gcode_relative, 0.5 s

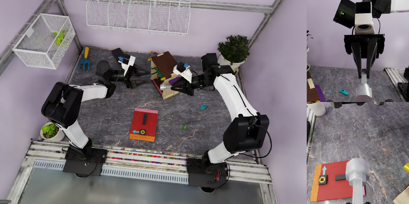R 298 -97 253, 2 86 -51, 98 -11 -15, 10. L 317 33 285, -2 -99 11, -99 3 10, 47. Camera -160 -30 888, 50 3 -87, 10 -100 2

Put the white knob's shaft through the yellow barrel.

T1 G91 G1 X6.8 Y5.5 Z15.6 A3.7 B-0.7 C1.2 S0.0
T2 G91 G1 X0.0 Y0.0 Z0.0 A0.0 B0.0 C0.0 S47.5
